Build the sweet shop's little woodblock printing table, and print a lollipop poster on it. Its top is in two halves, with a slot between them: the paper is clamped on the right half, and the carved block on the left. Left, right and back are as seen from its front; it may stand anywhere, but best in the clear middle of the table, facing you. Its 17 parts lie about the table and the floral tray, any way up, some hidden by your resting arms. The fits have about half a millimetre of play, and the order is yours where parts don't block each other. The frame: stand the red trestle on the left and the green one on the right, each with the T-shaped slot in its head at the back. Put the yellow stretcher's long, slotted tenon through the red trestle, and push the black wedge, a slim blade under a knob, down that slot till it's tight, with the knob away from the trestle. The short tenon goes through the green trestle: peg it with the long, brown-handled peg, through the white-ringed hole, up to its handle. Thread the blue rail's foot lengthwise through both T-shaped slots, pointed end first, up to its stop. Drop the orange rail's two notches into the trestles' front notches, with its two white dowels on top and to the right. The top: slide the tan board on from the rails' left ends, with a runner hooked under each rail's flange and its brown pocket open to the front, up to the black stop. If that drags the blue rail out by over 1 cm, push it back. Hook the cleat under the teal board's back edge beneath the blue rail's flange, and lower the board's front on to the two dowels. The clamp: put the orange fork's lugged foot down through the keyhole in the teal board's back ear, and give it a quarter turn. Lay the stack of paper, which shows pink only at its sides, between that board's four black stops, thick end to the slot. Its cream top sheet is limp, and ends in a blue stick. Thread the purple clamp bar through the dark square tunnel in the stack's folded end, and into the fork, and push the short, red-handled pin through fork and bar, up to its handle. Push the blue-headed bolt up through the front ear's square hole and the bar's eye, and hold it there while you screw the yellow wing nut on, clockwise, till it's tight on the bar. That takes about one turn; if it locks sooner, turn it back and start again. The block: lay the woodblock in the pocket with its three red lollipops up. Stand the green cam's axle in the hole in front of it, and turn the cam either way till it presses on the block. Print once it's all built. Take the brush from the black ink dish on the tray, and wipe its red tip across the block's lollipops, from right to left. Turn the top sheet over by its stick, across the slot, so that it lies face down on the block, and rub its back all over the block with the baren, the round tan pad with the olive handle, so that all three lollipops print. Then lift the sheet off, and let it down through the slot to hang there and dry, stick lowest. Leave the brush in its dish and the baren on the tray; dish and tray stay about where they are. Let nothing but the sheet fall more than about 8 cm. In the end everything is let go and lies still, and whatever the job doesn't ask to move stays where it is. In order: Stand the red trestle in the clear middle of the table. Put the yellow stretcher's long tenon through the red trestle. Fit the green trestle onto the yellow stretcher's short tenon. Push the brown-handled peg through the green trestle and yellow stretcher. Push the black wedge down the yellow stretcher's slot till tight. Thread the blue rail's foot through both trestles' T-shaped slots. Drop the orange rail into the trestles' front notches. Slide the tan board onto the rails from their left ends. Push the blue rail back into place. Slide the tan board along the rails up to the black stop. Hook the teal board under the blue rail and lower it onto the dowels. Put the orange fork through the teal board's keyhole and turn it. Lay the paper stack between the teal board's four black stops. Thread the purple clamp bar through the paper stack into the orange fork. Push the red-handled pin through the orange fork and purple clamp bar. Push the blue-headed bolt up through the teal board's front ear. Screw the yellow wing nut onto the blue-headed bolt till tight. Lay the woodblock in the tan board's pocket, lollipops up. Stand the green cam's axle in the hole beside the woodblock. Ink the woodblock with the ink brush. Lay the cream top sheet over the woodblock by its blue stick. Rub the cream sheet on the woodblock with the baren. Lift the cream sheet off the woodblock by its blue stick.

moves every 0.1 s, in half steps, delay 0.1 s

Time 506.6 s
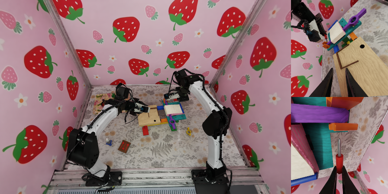C550 R560678392501597526485474595014 L503668366581554523482560422030

R496500499
hold
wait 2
R497500500499500507490
R497502500499500510490
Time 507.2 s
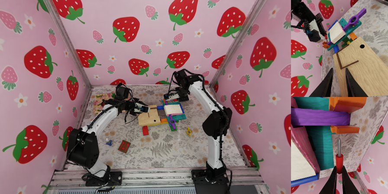C550 R559678391500597526484474595014 L503668366581554523482560422030

R496502499498500512490
R494500500497500513490
R493500502498500509490
R493500502499500507490
